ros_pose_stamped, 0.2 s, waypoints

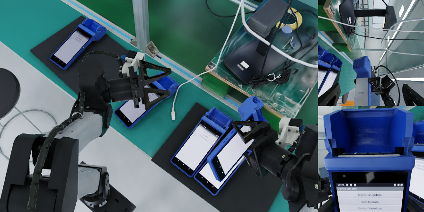R 310 3 195, 28 79 -55, -9 -55 -83, 80. L 301 227 229, 75 -66 -1, 2 2 100, 93. Camera -9 7 811, 37 29 -88, 62 -79 0
right_pose: {position: {x: 0.3103, y: 0.0025, z: 0.1948}, orientation: {x: -0.874, y: 0.106, z: -0.103, w: 0.462}}
right_gripper: {position: 0.0803}
left_pose: {position: {x: 0.3008, y: 0.2275, z: 0.2294}, orientation: {x: 0.642, y: 0.301, z: 0.279, w: 0.647}}
left_gripper: {position: 0.0932}

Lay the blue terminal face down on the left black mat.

right_pose: {position: {x: 0.3037, y: 0.0668, z: 0.2570}, orientation: {x: -0.784, y: 0.049, z: -0.083, w: 0.613}}
right_gripper: {position: 0.0650}
left_pose: {position: {x: 0.3008, y: 0.2274, z: 0.2294}, orientation: {x: 0.642, y: 0.301, z: 0.279, w: 0.648}}
